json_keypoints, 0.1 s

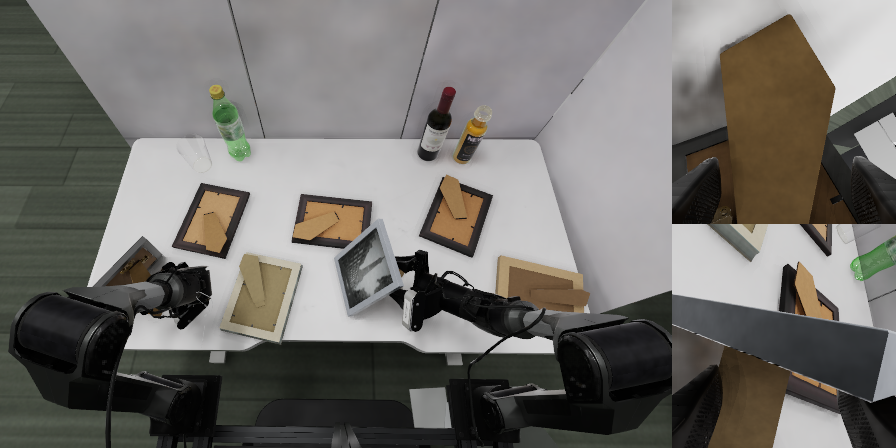R 249 -107 108, 44 77 -46, 71 1 71, 61. L 213 423 79, 14 76 -64, -81 46 36, 69. Camera 3 -5 848, 44 2 -90, 3 -100 -1
{"right": {"points": [195.4, -199.4, 162.9, 219.9, -107.4, 79.3, 277.4, -106.3, 137.0]}, "left": {"points": [195.7, 331.5, 155.3, 176.8, 443.0, 95.4, 249.0, 402.2, 62.9]}}

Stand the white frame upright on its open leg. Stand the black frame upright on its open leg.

{"right": {"points": [180.1, -205.1, 189.9, 212.5, -125.0, 97.0, 272.0, -125.5, 153.7]}, "left": {"points": [198.1, 325.2, 196.8, 169.5, 427.3, 124.8, 244.2, 387.1, 94.5]}}
